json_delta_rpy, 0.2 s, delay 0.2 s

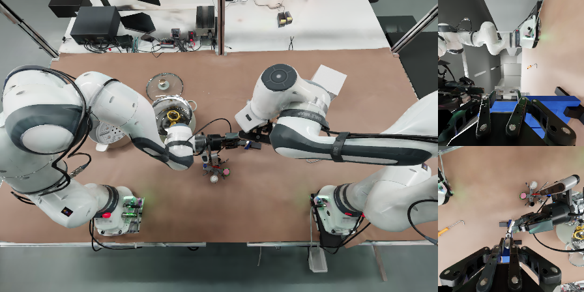R 254 -117 293, 11 -4 -99, 21 98 -2, 14. L 244 -95 211, 7 -100 1, 1 -1 -100, 53. Camera -51 22 935, 35 1 -94, 0 -100 -1

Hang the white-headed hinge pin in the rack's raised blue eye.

{"right": {"position": {"x": -3.2, "y": -3.9, "z": 1.9}, "grip": 0.00}, "left": {"grip": 0.15}}
